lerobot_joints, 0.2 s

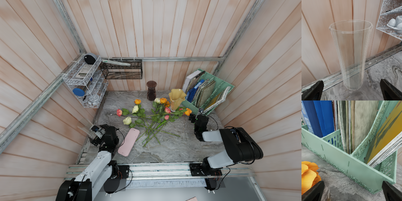R joints 5 92 21 50 28 2, 376 -355 79, 85 -40 -33, -38 -91 15, 92. L joints -3 55 8 22 -64 -21, 222 443 129, 45 87 -18, 89 -46 -2, 92. Camera -50 63 798, 64 -2 -77, -2 -100 0
{"right_j1.pos": 4.6, "right_j2.pos": 92.2, "right_j3.pos": 20.6, "right_j4.pos": 49.8, "right_j5.pos": 28.0, "right_j6.pos": 1.5, "right_grip.pos": 100, "left_j1.pos": -3.5, "left_j2.pos": 54.6, "left_j3.pos": 8.1, "left_j4.pos": 22.3, "left_j5.pos": -64.3, "left_j6.pos": -20.9, "left_grip.pos": 100}

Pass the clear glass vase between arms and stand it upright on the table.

{"right_j1.pos": 4.6, "right_j2.pos": 92.2, "right_j3.pos": 20.6, "right_j4.pos": 49.8, "right_j5.pos": 28.0, "right_j6.pos": 1.5, "right_grip.pos": 100, "left_j1.pos": -2.8, "left_j2.pos": 55.4, "left_j3.pos": 8.1, "left_j4.pos": 24.2, "left_j5.pos": -63.7, "left_j6.pos": -20.1, "left_grip.pos": 100}
